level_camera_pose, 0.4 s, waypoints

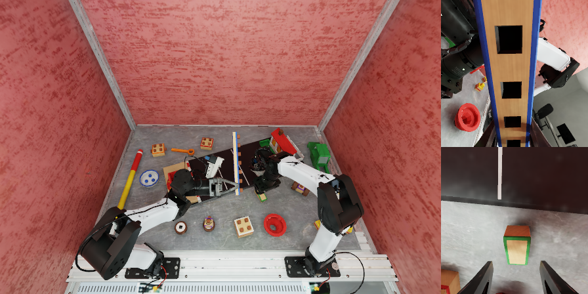R 200 829 420, -8 100 4, 90 6 43, 51. L 60 633 335, 100 -8 2, -5 -86 -51, 31. Camera 886, 1 78 63, 100 -1 0
R550707355492600504590506543051 L515658334600492502495414449031

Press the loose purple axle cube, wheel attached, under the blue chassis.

R549692352464593505584530545065 L523651335598483492481418446000
